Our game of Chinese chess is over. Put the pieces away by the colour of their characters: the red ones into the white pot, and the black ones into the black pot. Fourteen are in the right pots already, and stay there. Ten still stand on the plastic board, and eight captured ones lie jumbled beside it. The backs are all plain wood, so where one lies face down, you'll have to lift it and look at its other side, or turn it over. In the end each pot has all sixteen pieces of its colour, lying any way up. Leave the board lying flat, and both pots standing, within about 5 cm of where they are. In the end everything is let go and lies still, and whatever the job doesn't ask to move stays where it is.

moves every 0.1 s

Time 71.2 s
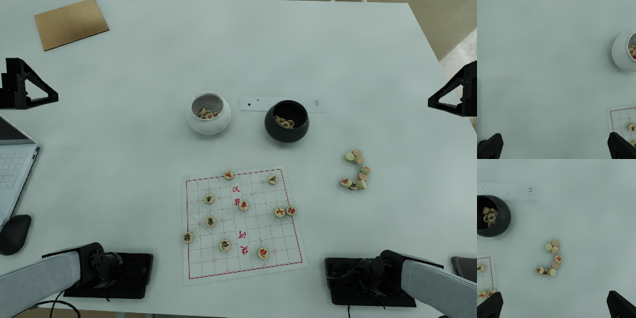C567 R587566300501589545600499500095 L410567304500589545600499501094

R500511504500497499495
R500523508499494498495
R500535511499491497493
R500537512501488496495
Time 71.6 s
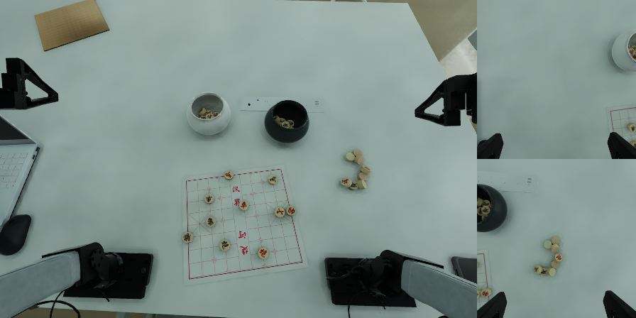C567 R588576301499591541600499504087 L410567304500589545600499501094

R500536513503486495492
R500533514504484494495
R499533516504483494493
R499534516504482494495
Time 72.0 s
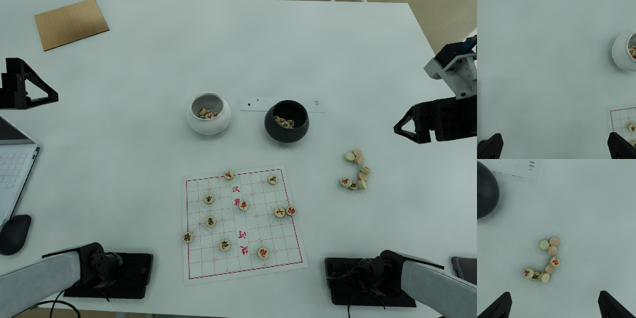C567 R588590303498592538598495517078 L410567304500589545600499501094

R499536515504482495492
R499536515503481495494
R499537516503481495492
R500539517503482495495
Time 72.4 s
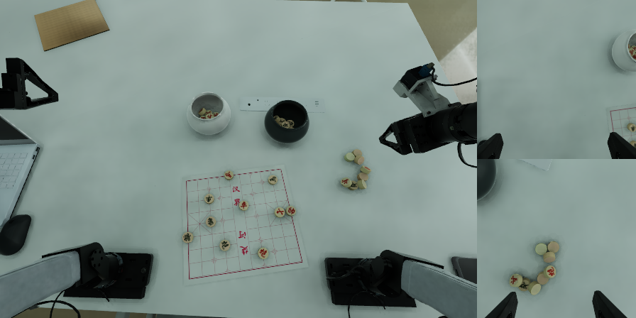C567 R588603306497593537594490533068 L410567304500589545600499501094

R500540516502483496493
R500538516502484496495
R499533515503487497492
R499529513503489497494
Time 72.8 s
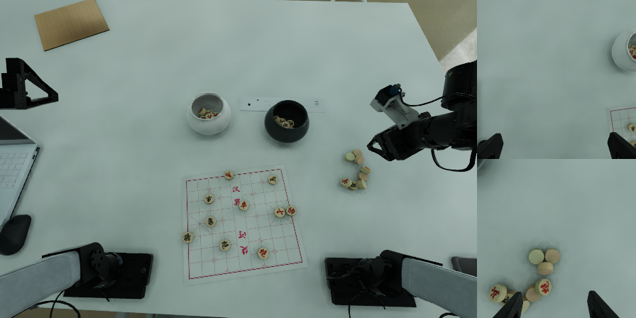C567 R588615308495593535588487546058 L410567304500589545600499501094

R499517510503492498500
R498515507502494499495
R498515504501496500495
R497514501
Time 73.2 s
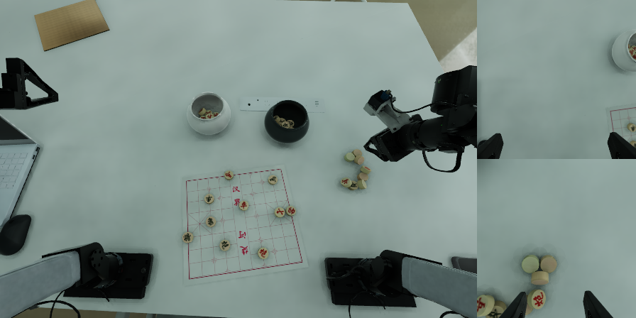C567 R588620310496593537586484549052 L410567304500589545600499501094

R497515499498498502500
R497514499498498502500
R497512498498499502500
R496512497497498502500
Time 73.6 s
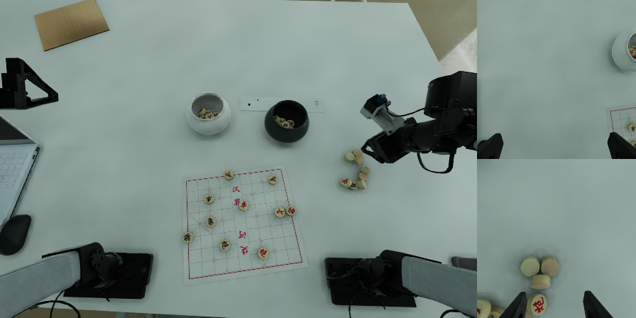C567 R588623311495593536586485549052 L410567304500589545600499501094

R496512497497498502500
R496511497497499502500
R496511496497499502500
R497511496497499502500
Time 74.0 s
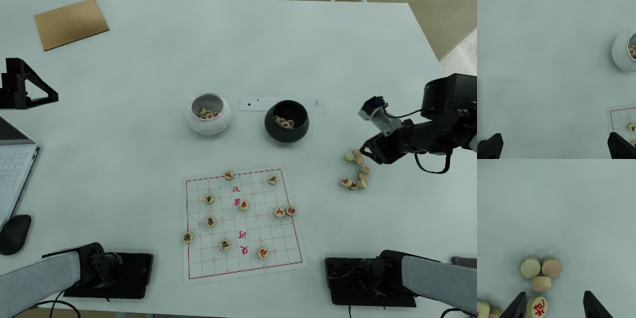C567 R588625310495594534586486550052 L410567304500589545600499501094

R497511495497499502500
R496511495497499502500
R496509495497499502500
R497507497498499502500
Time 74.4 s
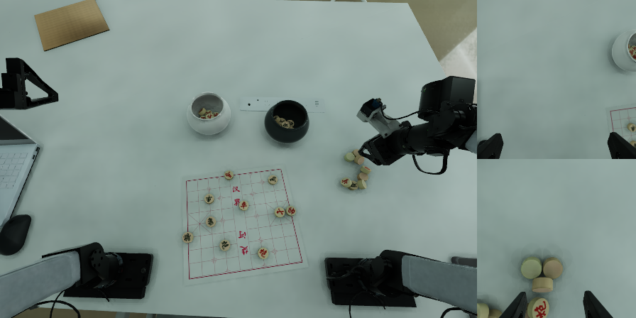C567 R588626310495594533586487550052 L410567304500589545600499501094

R497506497
R497505497
R496505496498499502500
R496505496498499502500
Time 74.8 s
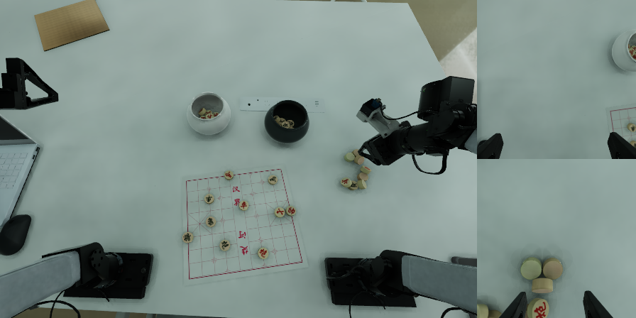C567 R588627310495594533586487550052 L410567304500589545600499501094

R496505496
R497503497
R498501499
R499500499
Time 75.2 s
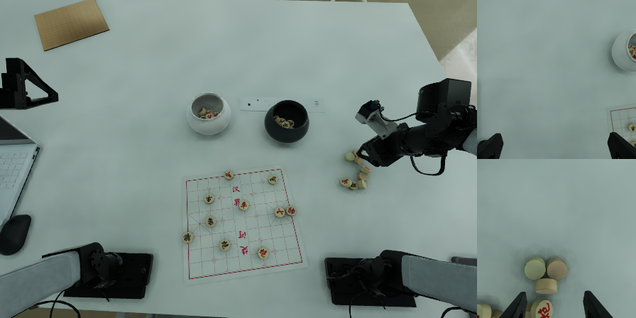C567 R587628309493594532586489550052 L410567304500589545600499501094

R500500499
hold
R502508498497503501500 L512501497500500498500
R503516496494507503500 L523502494499501497500
R502522494491509504500 L535504490499501495493
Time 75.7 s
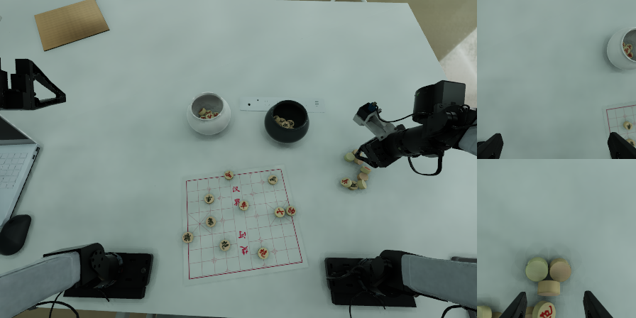C567 R587631309492596528586493550052 L415567304503590544600498498093

R501523493491510505500 L539505486499499494493
R502519494492508504500 L538507484499498493492
R502515495494506503500 L537508485499496493500
R501511496495504501500 L535511487499496493495
